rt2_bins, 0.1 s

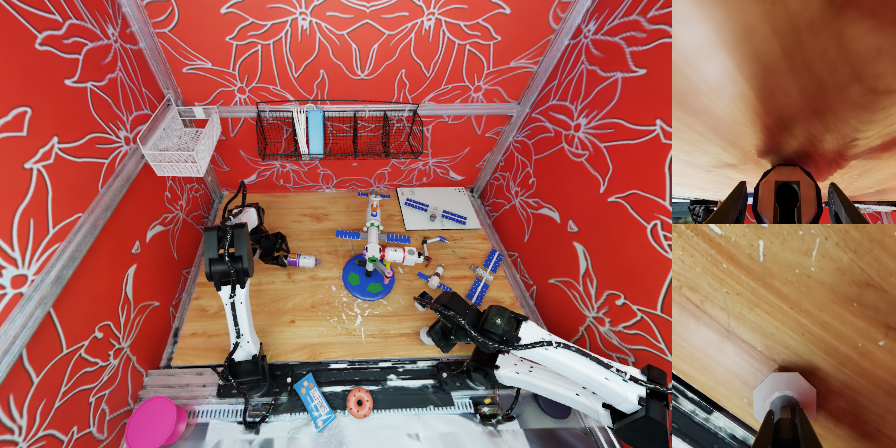R 107 -196 61, 29 22 -93, 60 -80 0, 16. L 388 258 29, -8 -51 -86, 99 -15 0, 55. Camera -148 96 863, 64 -2 -77, -3 -100 1

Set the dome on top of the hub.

0 128 128 128 128 128 128 255 128 128 128 128 128 128 116
